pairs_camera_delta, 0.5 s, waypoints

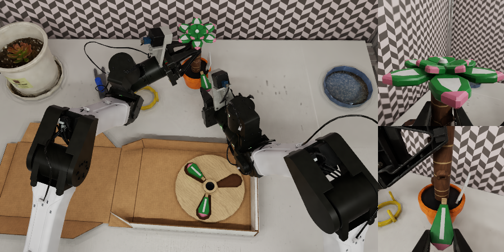R 50 -94 899, -40 -68 61, 91 -37 19, 27. L 11 -190 855, 89 -46 1, 42 79 -45, 26. Camera 851, 0 -46 -89

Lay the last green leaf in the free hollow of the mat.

R: position x=+7 y=+8 z=-18 rotation rx=+2.6 ry=-1.1 rz=+0.4 grip=-11 | L: position x=+0 y=+0 z=-3 rotation rx=+0.4 ry=+0.1 rz=-0.1 grip=-15
